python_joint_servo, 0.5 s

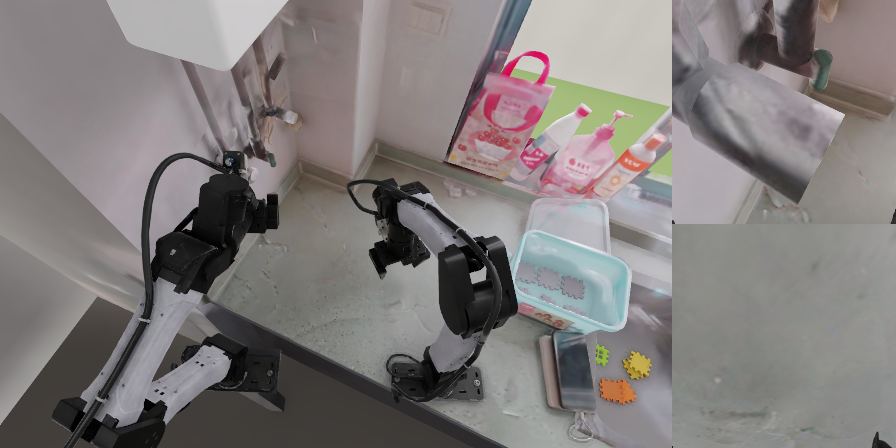R joints 20 98 68 -71 2 -2, 241 -145 69, -15 -8 -98, 38 -92 1, 81. L joints -22 53 66 -49 -18 -12, 277 177 303, 84 0 -55, 0 -100 0, 92. Camera -139 -15 928, 50 2 -86, 4 -100 0
right.servo_j([0.357, 1.706, 1.194, -1.240, 0.030, -0.028])
right.gripper.move(0.081)
left.servo_j([-0.388, 0.928, 1.153, -0.847, -0.317, -0.210])
left.gripper.move(0.092)

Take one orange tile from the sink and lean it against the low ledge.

right.servo_j([-0.139, 1.556, 1.348, -1.317, 0.046, -0.062])
right.gripper.move(0.085)
